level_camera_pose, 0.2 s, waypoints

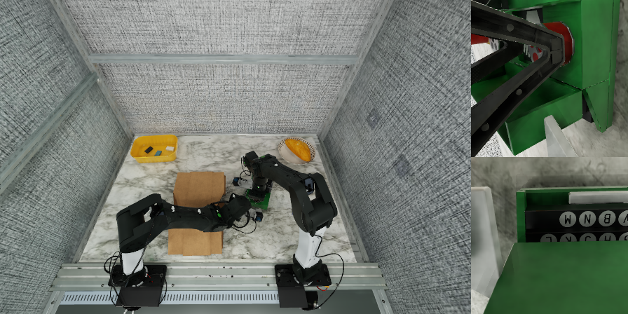R 101 808 429, 0 100 0, 30 0 96, 43. L 29 799 407, 32 59 74, -24 81 -54, 0. Camera 873, 0 78 63, 100 0 0
R525702357500600500530500596043 L507700352532559574476581446000

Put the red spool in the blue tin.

R526704357500600500529500596044
